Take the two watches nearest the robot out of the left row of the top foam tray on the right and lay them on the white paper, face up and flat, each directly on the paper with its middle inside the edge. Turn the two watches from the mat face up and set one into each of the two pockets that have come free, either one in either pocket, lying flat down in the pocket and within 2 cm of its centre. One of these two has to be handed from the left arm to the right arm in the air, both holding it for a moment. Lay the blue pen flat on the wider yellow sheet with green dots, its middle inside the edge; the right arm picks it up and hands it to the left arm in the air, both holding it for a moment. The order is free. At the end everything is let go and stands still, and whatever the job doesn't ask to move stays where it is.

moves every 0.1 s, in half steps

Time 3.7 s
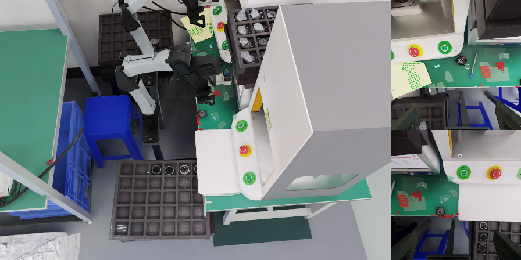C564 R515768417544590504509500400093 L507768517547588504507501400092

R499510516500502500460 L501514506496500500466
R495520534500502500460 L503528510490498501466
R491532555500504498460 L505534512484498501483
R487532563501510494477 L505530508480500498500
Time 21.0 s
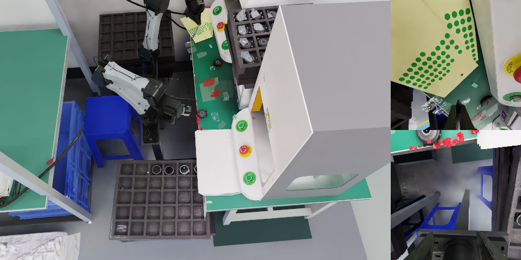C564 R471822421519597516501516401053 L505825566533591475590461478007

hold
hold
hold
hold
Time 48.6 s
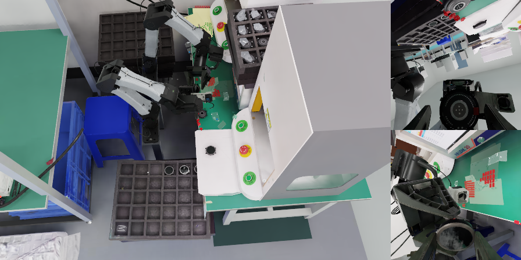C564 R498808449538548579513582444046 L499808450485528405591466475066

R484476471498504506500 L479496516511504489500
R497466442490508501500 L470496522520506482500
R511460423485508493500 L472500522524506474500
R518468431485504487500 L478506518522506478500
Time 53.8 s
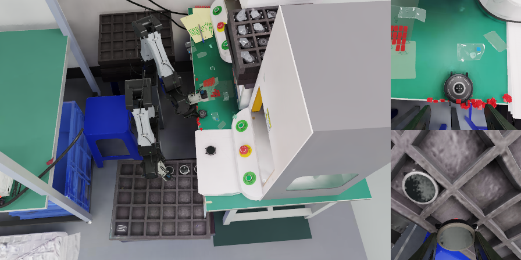C564 R452860372499600501433500426046 L503834436561579504515493401066

R499522512502506498500 L536502503524502478500
R499522512502506498500 L534502503522502478500
R501518512504506498500 L530502501518502481500
R501512512504506498500 L524500500515500487500
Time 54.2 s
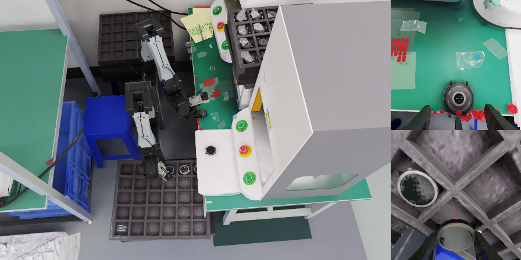C564 R452862372499600502433501426046 L505835436567574507513497401066

R501506508 L518502504513500491500
R502504504 L514500501511500493500
R502504504 L514500501511500493500
R502504504 L514500499509498493500
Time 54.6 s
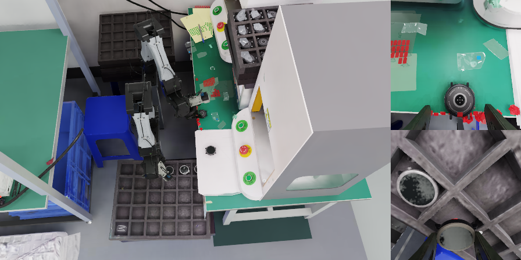C564 R452862372499600502433501426046 L506835436567573508513499401066

R501504506 L514500499509498493500
R501502506 L512500499506498495500
R500502504 L508498499504500496500
L504498500
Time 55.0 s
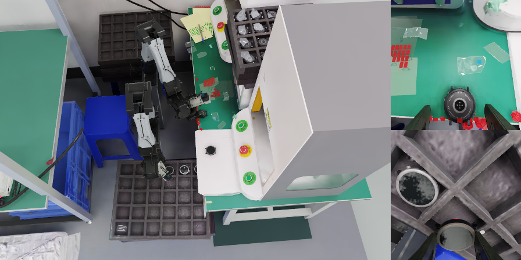C564 R452863373499600502431501427046 L507835436569571510513502401066

hold
hold
hold
R502506500
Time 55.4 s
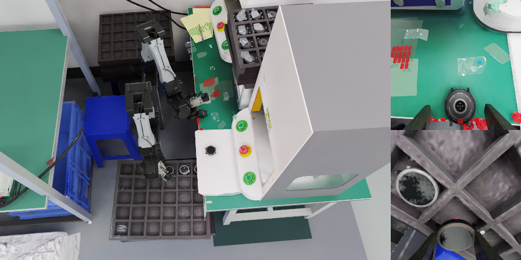C564 R452863373499600502431501428046 L507835436570571511513502401066

R502512500
R502512502
R502512502
R502514500
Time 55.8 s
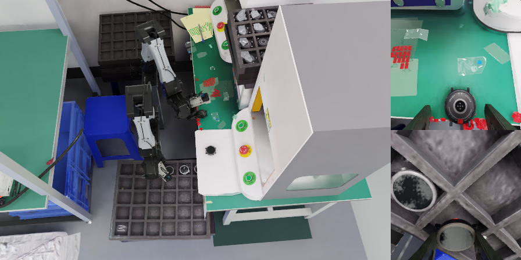C564 R452865373499600502431501428046 L507835436570571511513502401066

R502512500
R502508504
R502502502
hold
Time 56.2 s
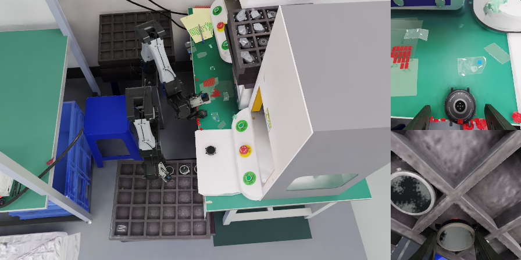C564 R452866373499600502431501428046 L507835436570571511513502401066

hold
R502506500
R502512500
R502510502
R502504504
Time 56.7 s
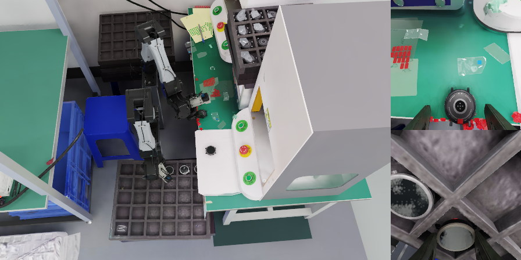C564 R452868373499600502431501428046 L507835436570571511513502401066

R502502504502500500514
R502502504
R500502502502500500496
R496502502
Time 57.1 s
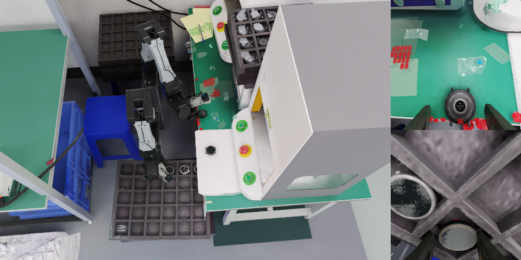C564 R452868373500600502431502428052 L507835436570571511513502401066

hold
hold
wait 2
R500490498498498500500
R500482496
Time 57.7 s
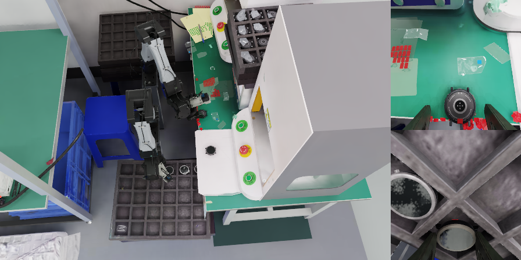C564 R452868374500600503431502428047 L507835436569571511513502401066

R501464494494498499500
R501450490490498499500
R507456487494514499513
R513468487500532500513
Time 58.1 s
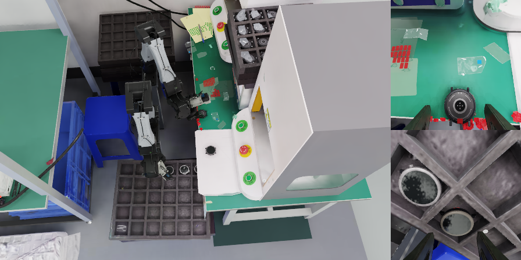C564 R452863375500600504429503430056 L507835436569571511513502401066

R517476485504546500507
R524476472502552500500
R524478472502556500500
R526482478506558499500
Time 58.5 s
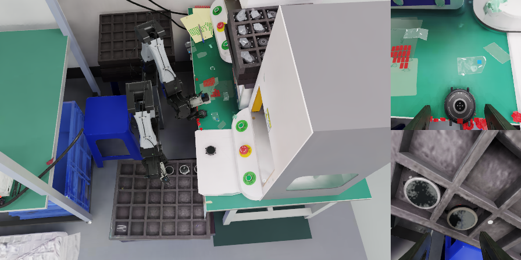C564 R454860374499600509414504449060 L507835436569571511513502401066

R526484482508558499500
R530484482508558497500
R534486483506558497500
R534488483508558497500
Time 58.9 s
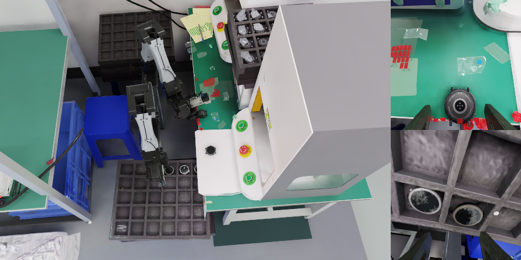C564 R456859374500599516403504475060 L507835436569571511513502401066

R533488485508560495500
R534490483508560495500
R536490483508558495500
R535492485510558495500
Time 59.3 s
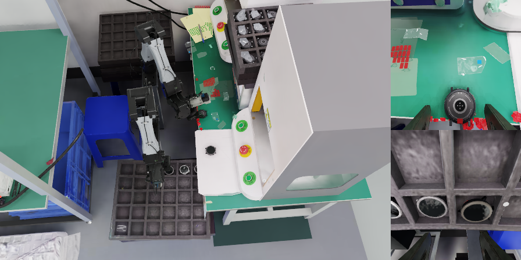C564 R459859374504598520400504501060 L507835436569571511513502401066

R535494485510558495500
R535494487510558497500
R535496487510558497500
R535496487512558497500
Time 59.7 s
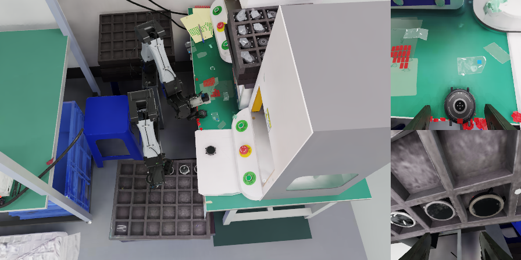C564 R462859374511596525405502532060 L507835436569571511513502401066

R533498487512558495500
R533498485512558495500
R533498485512558495493
R534498483510560497493
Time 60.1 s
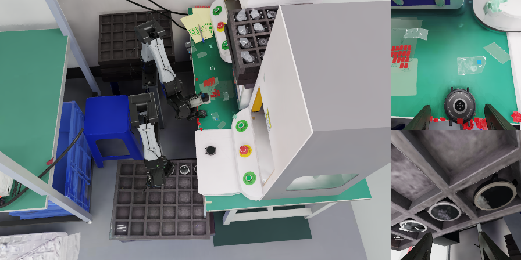C564 R465860374517594528418498557055 L507835436569571511513502401066

R528504482506544497500
R523510484502528496500
R517512489500514496500
R515512493500506496500
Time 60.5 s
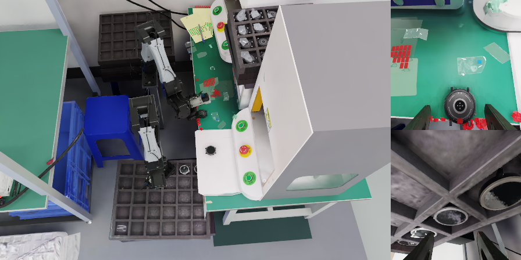C564 R467862373521594527427497568054 L507835436569571511513502401066

R512512497
R512514501
R512512501
R510506501
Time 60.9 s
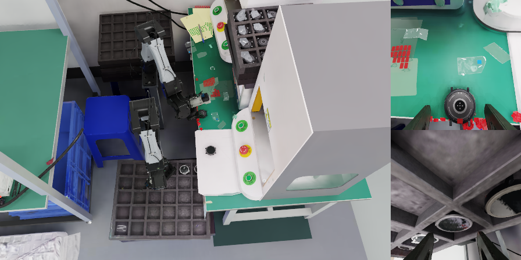C564 R467865372522594527427497569054 L507835436569571511513502401066

R508502503
R508500503
R508500503
R508500503
R508500503
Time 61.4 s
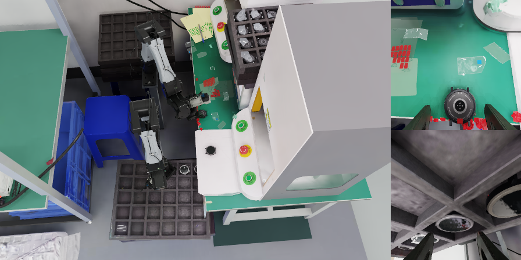C564 R468865373522594527427498569054 L507835436569571511513502401066

R506500502
hold
hold
hold
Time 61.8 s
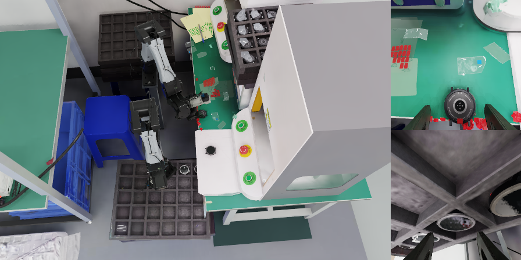C564 R469865373523593527427498569054 L507835436569571511513502401066

hold
R500504504 L502508498
R501510508502498500500 L504516498
R501512508 L504524498
R499512506 L502528500
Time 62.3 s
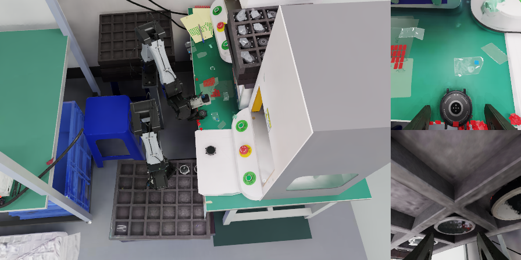C564 R469866373523593528427497568054 L508837435570571510513500401066

R500506502 L500524504
L499524506
L499524506
R500502500 L499528508506500502500
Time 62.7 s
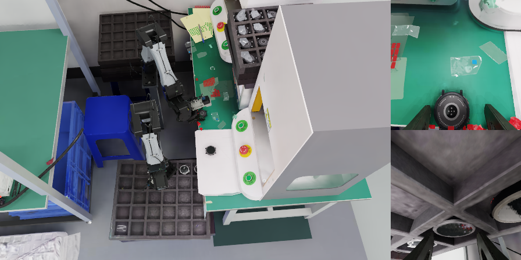C564 R469867374523593528427497568054 L509839434570571509513500401066

R500502500502500500494 L497524510506500502500
R500502500502500500494 L497518512
L497512510
R500500496 L497512512
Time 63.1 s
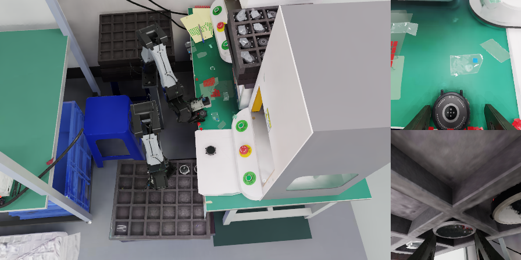C564 R469867374523593529427497568048 L509840434570571509513500401066

R500502496 L497512512
R500504496 L497512512
R500504498 L497510512
R500504498 L497508508
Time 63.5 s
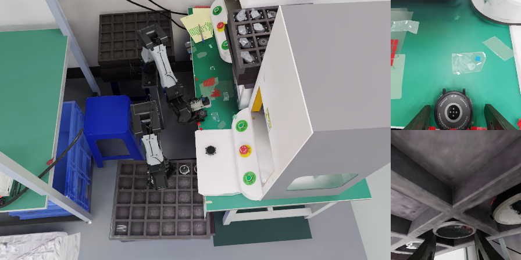C564 R469867374523593529427497568048 L508841434570571510513501401066

R498504498 L499504506
R498504498 L502502504
hold
hold
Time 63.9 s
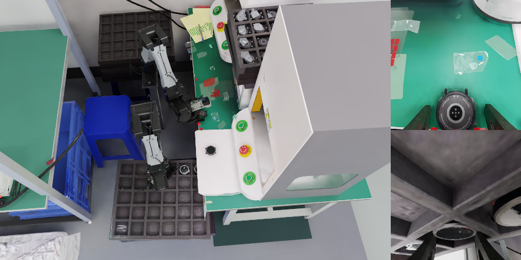C564 R469868374523593529427497568048 L508841435570571511513502401066

hold
hold
R498500496 L500500500500500500473
R496502496 L500500500500500500473
R497500494 L500500500500500500487
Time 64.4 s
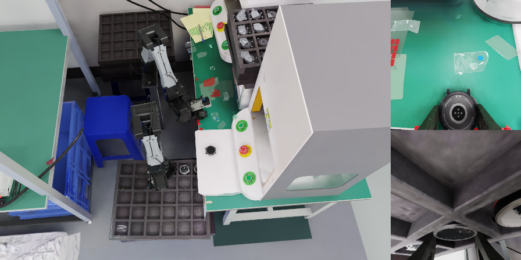C564 R469868374523593529427497568048 L508841435570571511513502401045

R498500496 L500500500500500500495
R498500496498500502491 L500500500500500500495
R498500496498500502492 L500500500500500500495
R496498496498500502494 L500500500500500500505
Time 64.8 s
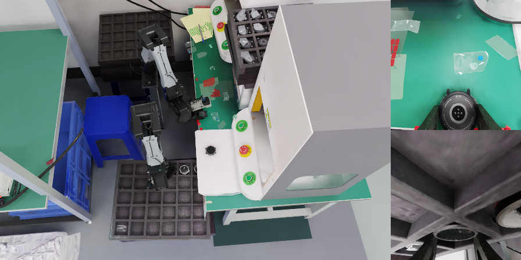C564 R469868374524593529427497568045 L508841435570571511513502401045

R496498496498500502494
R498498496498500502494
R498498496498500502504
R498498496
R496498496
R498498496
R498500496
R498498496
R496498496
R498498496
R498500496
R498500496
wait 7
R498490498 L494488499493498507500
R498480496496500500500 L490474497485496513500
R502466494 L482462496472494524500
R508454501497500494500 L477452490459492531500
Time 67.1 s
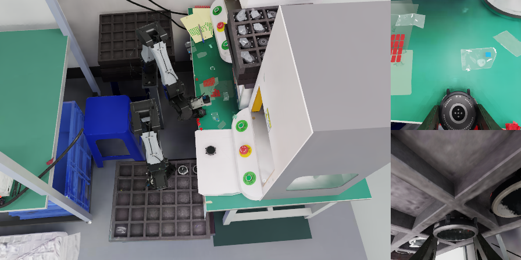C564 R467865373520594526427496568045 L507841438563577511514502401045

R516436503499494492500 L471446482451490532500
R522422504501488490500 L468446479449490530500
R524436500501488488500 L472458478458492525500
R537434495499482486500 L471466484462492523500
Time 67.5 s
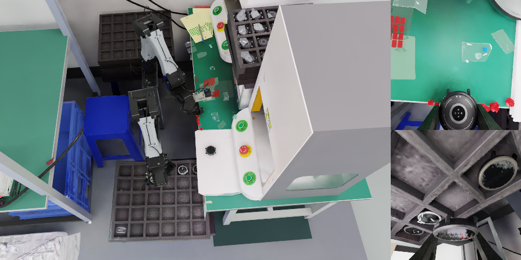C564 R467855372517595526425495567045 L504836437552585499520487403045

R542428504503476488500 L467472489466492523500
R548418504501474486500 L464470495466492523500
R543436496499478486500 L470470493470494518500
R550442496501480486500 L470472493470494518500
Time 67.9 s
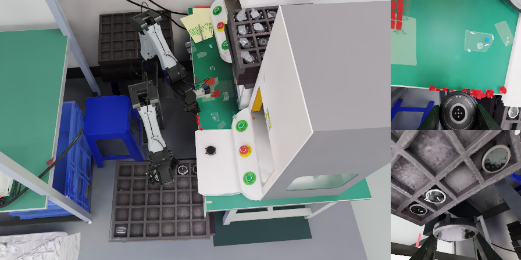C564 R471843372514595528419495558045 L500834437543590490525477406045

R560442503503476488500 L468474495470492522500
R574434504503474486500 L464474497468492523500
R562448501503480486500 L470474493472494520500
R570460500503480486500 L468472493470494520500
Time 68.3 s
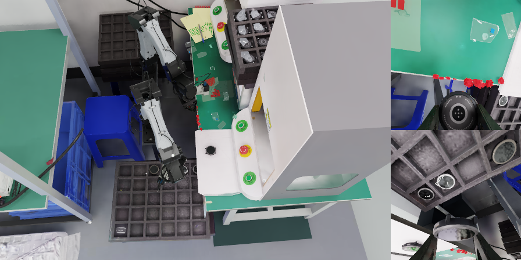C564 R479833371510595529412495547045 L496833438534592480531469410045

R582468505507478489500 L464472495468492523500
R592470506509476489500 L462472499468492525500
R596486508513474491500 L460464501461492529500
R597498510515472493500 L460460503459492533500
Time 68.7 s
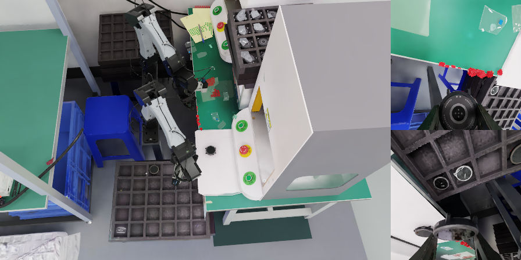C564 R492827369507596528405497532045 L492831441524592470540462416045

R577506515515478493500 L466462499466494527500
R569508514515476493500 L472456498461494529500
R569508514514470495500 L476452502459494533500
R575512512513464493500 L485446509453494536500
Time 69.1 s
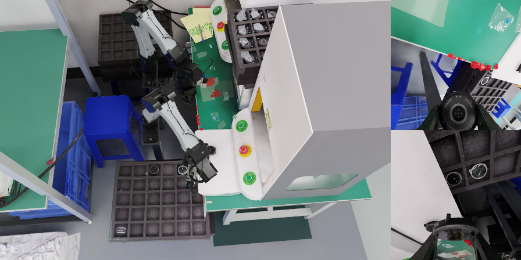C564 R502827368502595530402496519045 L491827444514590458551457426045

R571516516515460493500 L490442503449496538500
R559518515514458495500 L492440497447498538500
R553522513514458495500 L497434492445500535500
R547524516514456495500 L503434484445502533500
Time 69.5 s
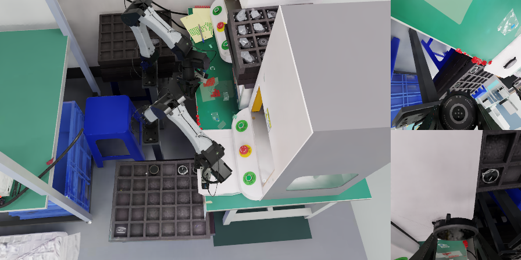C564 R511828367496595530400496499045 L492823449500581441567456440045

R541526517514456497500 L510434481443502531500
R537528517514456497500 L512434479443500529500
R533532517514456497500 L512432481441500529500
R529536516514460497500 L513432483442498527500
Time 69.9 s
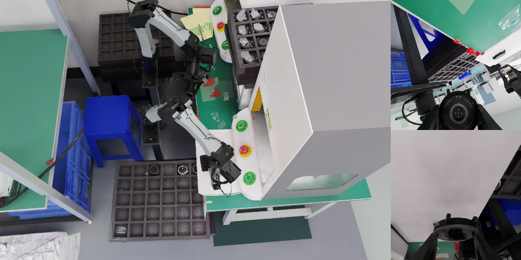C564 R516830367488595529403495478045 L494820450490565425579459454045

R525540518516464497500 L517432483442498527500
R518534520516476497500 L514438481454500516500
R514532521516486497500 L515438483457500512500
R514532519514492497500 L517438487459498513500
